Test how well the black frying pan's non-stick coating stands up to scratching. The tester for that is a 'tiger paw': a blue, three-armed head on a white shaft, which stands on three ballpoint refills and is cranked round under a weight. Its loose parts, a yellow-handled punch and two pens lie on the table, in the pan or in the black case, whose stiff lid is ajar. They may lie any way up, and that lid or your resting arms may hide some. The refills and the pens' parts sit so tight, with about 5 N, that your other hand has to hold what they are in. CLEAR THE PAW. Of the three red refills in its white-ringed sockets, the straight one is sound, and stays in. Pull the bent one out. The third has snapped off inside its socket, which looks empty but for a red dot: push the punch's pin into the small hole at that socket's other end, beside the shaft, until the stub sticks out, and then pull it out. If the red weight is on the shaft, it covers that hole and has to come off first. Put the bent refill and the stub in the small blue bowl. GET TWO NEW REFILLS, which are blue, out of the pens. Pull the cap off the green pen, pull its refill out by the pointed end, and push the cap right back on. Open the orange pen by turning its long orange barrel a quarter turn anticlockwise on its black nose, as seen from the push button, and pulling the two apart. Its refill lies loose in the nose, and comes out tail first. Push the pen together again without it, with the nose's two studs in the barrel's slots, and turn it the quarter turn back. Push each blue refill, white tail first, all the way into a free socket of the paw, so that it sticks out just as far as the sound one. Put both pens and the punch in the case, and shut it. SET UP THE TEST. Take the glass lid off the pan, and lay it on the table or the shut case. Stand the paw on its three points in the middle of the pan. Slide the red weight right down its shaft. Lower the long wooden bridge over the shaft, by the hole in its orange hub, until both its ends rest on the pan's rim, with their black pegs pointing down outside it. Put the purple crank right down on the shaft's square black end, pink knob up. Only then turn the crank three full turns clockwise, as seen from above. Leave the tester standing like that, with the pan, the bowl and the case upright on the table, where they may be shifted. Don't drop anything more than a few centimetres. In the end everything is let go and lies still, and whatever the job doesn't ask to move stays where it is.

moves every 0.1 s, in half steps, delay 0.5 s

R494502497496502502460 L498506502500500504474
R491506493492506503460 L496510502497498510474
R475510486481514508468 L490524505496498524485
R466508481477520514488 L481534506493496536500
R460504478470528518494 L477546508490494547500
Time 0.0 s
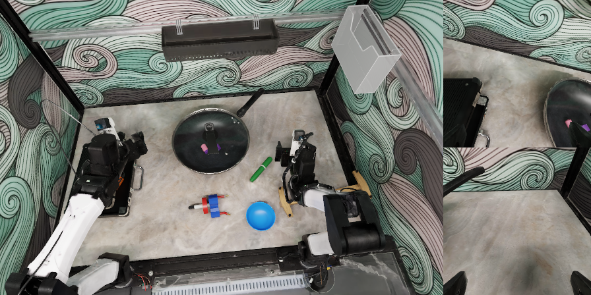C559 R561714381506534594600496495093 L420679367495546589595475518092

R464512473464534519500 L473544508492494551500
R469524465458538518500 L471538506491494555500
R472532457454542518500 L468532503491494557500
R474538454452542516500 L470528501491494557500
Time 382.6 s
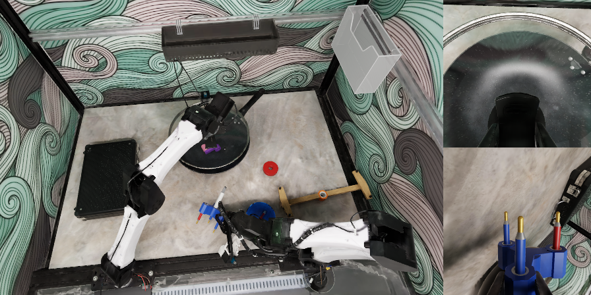C559 R493720312435562545429429495024 L482700390490581558599502514032

L457494490502506496490
L449500486498508498490
L445502489500510496490
L455506492500510496490
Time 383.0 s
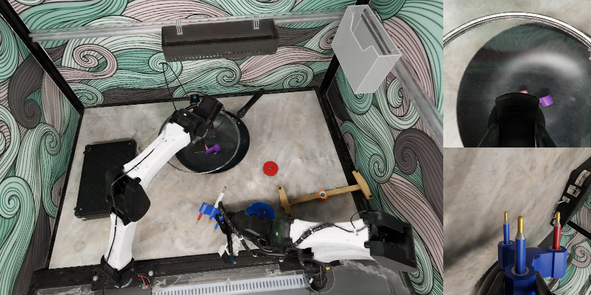C559 R493720312435562545429429495024 L472696387489581558599502516032

L449502490500508496490
L447500491503510494490
L460504495503510494490
L453504492501510494490
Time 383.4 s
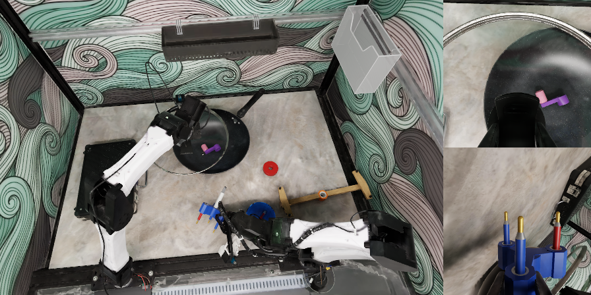C559 R493720312435562545429429495024 L461695383490581558599502515032

L450502496500510496490
L462506497501512494490
L454504494500512496490
L452502494501512494490
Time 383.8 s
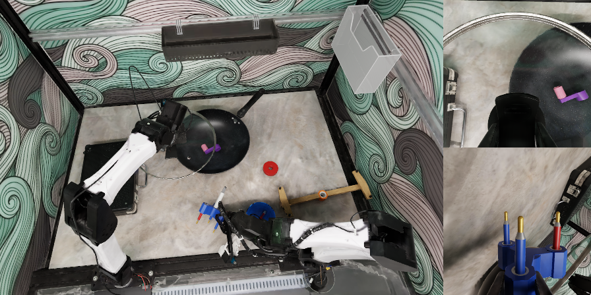C559 R493720312435562545429429495024 L448694378489581558599502515032

L462502499501512494490
L456498498501512494490
L454498496501514494490
L464502497501516492490
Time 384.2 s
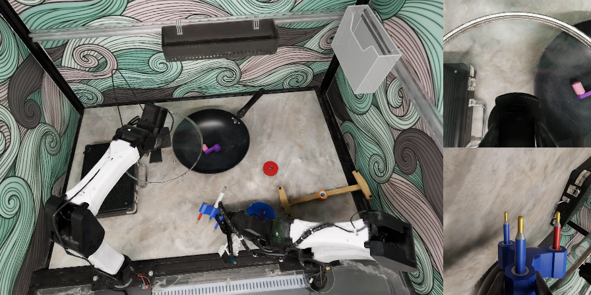C559 R493720312435562545429429495024 L437693374489581558599503515032

L458504496501514494490
L456504496501516494490
L468508501501516492490
L460512501501516492490
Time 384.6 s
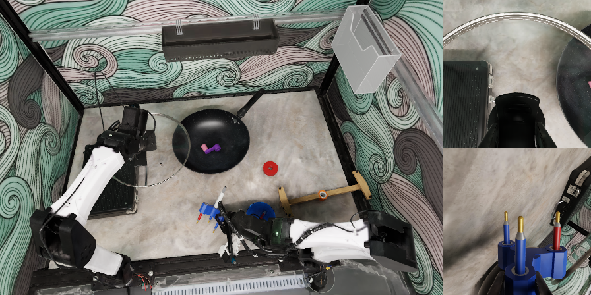C559 R493720312435562545429429495024 L427691371489580558599503515032

L458516500501518492490
L467518505501518490490
L463526505503518492490
L463532507503520490490
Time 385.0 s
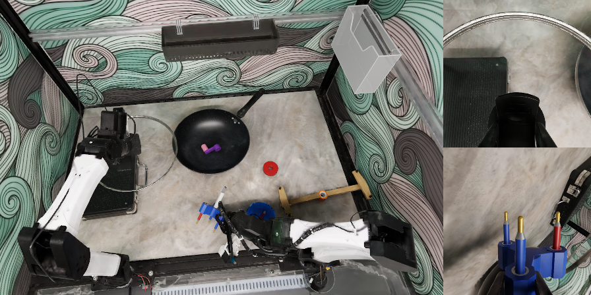C559 R493720312435562545429429495024 L415690367488580558599504515032

L473530512505520490490
L469536513505520490490
L467538515509520491490
L476534520511520489490
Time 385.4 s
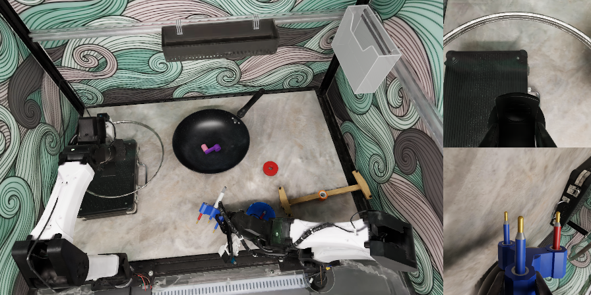C559 R493720312435562545429429495024 L404692362487581557599505515032

L472540520511520489490
L474542522511520491490
L484534527513522489490
L495538530511520489490
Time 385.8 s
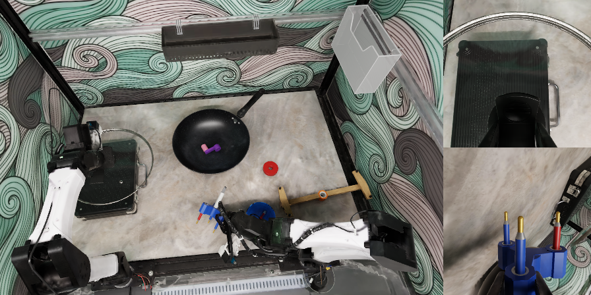C559 R493720312435562545429429495024 L395698358488583555599505514032

L507538537511520489490
L515540539511520487490
L517542538511518485490
L517542538509516485490
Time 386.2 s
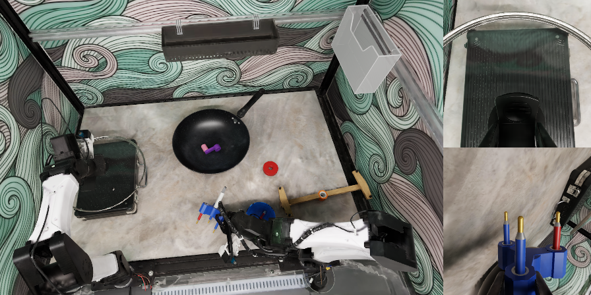C559 R493720312435562545429429495024 L386704354487583554599506514032

L517540538509516485490
L519536538507516485490
L519536538507514485490
L519538538507514485490
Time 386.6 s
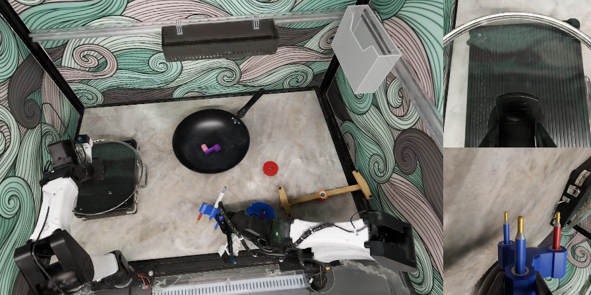C559 R493720312435562545429429495024 L385708354488582556599507512032

L519538536505514484490
L519534534505514484490
L519532534505514484490
L519528532505514484529
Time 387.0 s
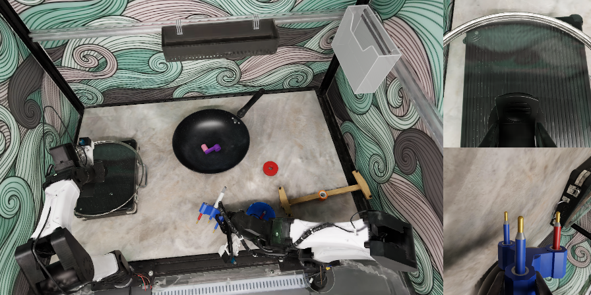C559 R493720312435562545429429495024 L384711354488582557599507511032

L520528530503514484529
L520530528501514484526
L528550506490514479500
L531564493482512478500
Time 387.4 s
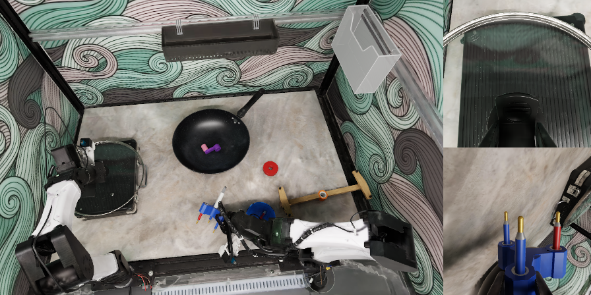C559 R493720312435562545429429495024 L384713355488581557599507511032

L529566486480510478500
L525554484481508482500
L519540484485504487500
L511526485489502493500
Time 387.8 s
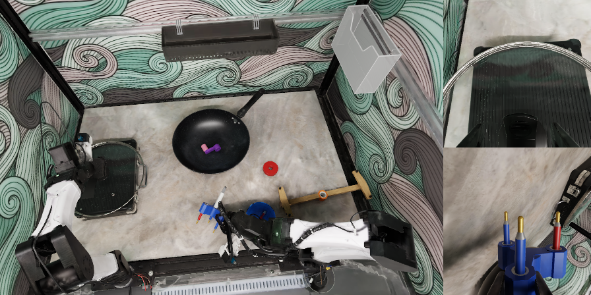C559 R493720312435562545429429495024 L383709361488574566599508509060

L507516491492500497500
L505512492
L503510494
L501508494
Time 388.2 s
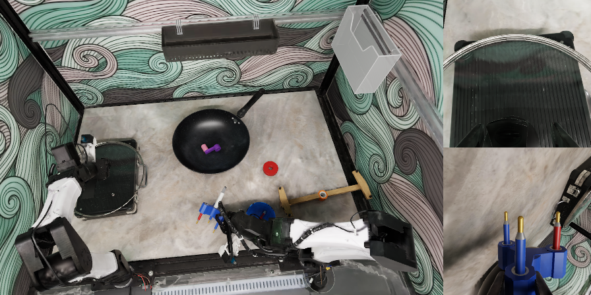C559 R493720312435562545429429495024 L386714360495578562600501506060

L500506496
hold
hold
L496502498
